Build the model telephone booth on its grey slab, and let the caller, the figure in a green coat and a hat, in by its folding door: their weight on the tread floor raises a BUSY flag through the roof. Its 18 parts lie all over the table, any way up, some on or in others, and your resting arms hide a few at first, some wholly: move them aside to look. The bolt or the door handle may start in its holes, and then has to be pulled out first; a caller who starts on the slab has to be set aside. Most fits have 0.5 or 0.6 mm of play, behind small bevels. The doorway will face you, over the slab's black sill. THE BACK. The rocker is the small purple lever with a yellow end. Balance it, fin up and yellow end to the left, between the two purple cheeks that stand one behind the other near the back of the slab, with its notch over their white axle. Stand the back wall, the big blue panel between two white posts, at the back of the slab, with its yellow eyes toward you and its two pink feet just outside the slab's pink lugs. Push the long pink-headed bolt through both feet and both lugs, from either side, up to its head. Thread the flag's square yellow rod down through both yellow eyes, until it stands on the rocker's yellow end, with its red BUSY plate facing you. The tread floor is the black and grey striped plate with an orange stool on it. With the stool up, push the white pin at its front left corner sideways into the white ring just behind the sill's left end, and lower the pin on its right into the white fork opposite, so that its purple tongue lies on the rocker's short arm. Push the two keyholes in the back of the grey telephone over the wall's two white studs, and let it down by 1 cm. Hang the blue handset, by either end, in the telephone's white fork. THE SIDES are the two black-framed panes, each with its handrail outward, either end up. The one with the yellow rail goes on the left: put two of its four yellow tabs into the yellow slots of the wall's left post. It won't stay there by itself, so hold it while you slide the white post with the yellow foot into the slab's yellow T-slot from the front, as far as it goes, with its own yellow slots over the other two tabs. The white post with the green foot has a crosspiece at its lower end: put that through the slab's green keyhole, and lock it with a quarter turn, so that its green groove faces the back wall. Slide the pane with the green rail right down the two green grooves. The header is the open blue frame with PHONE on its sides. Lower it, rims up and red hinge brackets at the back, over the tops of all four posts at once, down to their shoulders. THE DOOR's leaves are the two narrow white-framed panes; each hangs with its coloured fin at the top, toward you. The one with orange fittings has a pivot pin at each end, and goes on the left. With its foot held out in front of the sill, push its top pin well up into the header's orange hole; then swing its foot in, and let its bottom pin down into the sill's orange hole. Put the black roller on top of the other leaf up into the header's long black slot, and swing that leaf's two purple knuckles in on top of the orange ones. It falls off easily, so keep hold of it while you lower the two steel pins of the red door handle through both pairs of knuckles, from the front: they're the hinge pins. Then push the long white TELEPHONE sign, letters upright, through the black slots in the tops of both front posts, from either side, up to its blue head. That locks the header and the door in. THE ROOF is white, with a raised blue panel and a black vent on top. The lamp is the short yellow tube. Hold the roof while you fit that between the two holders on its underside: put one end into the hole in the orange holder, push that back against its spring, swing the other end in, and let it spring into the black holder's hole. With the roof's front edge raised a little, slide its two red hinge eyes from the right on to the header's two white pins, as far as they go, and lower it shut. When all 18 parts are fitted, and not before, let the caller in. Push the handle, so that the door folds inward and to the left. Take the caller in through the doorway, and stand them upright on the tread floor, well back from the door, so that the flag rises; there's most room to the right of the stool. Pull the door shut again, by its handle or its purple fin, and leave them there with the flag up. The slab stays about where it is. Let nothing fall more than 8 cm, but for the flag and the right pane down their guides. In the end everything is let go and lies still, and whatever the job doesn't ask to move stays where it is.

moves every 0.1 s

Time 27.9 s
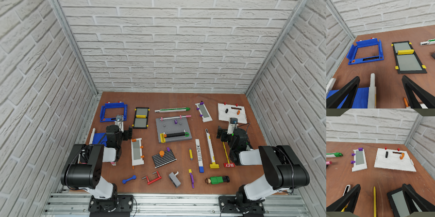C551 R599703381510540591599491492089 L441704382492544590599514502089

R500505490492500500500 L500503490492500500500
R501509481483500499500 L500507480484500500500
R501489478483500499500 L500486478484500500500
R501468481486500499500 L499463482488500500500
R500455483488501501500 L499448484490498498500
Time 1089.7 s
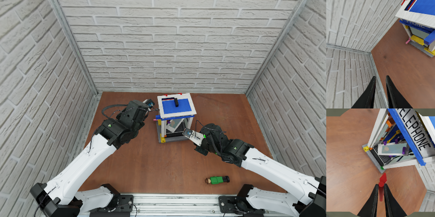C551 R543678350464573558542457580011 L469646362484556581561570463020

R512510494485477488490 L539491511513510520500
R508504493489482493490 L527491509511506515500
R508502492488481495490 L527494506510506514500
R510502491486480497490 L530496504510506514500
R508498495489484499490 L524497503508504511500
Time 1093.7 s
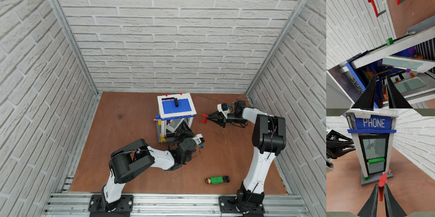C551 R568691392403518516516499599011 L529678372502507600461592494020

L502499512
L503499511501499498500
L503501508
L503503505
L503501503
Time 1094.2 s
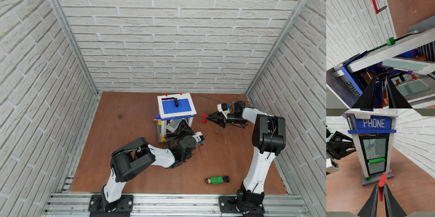C551 R568691391403517516516500599011 L529678375500507600462592494020

L503499503
L503499503
L503499503
L502499503
L502498502
L501498501
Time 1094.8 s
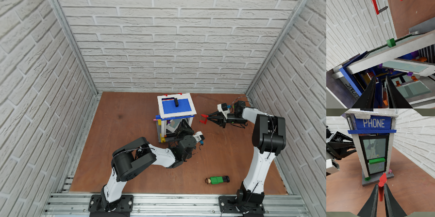C551 R568691391403517516516500599011 L529678375501506600463593494020

L501498500
hold
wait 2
L500501503
L500501506499500499500
L500501507
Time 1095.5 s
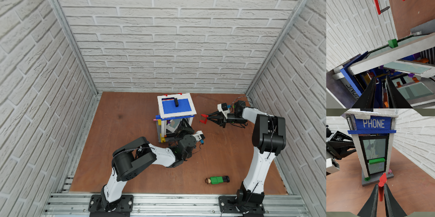C551 R568690391403517516516500599011 L529678376501506600464593495020

L500502507
L500504507
L501506505
L500505506
L500505507
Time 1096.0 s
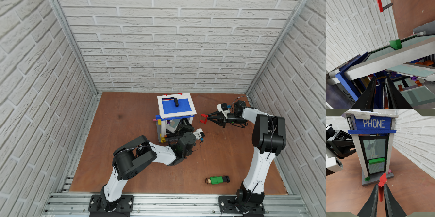C551 R568690391403517516516500599011 L529677379501505600465593495020

L500504506
L500505506
L500505506
L500505506
L500505507
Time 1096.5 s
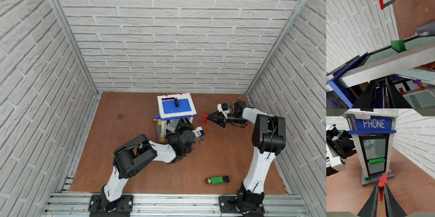C551 R568690391403517516516499599011 L529677382501505600465594495020

L500506507
L501506506
L500506506
L500505505
L500504505
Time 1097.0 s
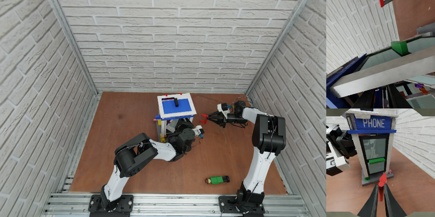C551 R568691391403518516516499599011 L529678384501505600465594495020

L500505505
L500505505
L500504504
L500504503
L500504502
